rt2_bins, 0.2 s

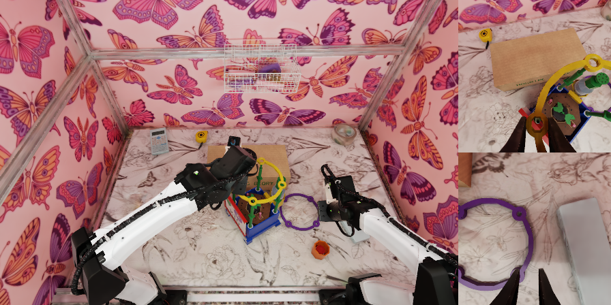R 273 -267 63, 45 1 -89, 0 -100 -1, 22. L 289 57 270, 68 -18 -71, -25 -97 0, 23. Camera -128 62 880, 64 1 -77, 0 -100 -1

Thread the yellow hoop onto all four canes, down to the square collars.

0 128 128 128 128 128 128 192 128 127 123 127 127 128 255
